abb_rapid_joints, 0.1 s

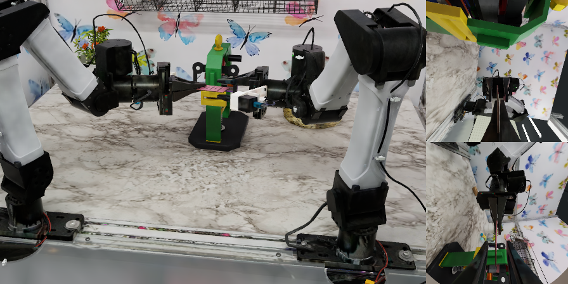R joints 21 87 29 53 -60 -84, 260 -39 202, 14 99 -4, 18 1 98, 29. L joints -32 85 28 54 41 -97, 270 13 199, 30 -95 -5, 17 0 99, 1. Camera -722 -154 617, 87 12 -48, 14 -99 0
T_ROB_R: MoveAbsJ [21.0,86.7,28.7,52.7,-59.6,-83.9], vmax, fine, tool0;
T_ROB_R: g_MoveTo 29.4;
T_ROB_L: MoveAbsJ [-31.8,85.3,28.2,53.8,40.7,-97.1], vmax, fine, tool0;
T_ROB_L: g_MoveTo 1.0;

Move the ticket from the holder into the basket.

T_ROB_R: g_MoveTo 0.0;
T_ROB_L: g_MoveTo 0.0;
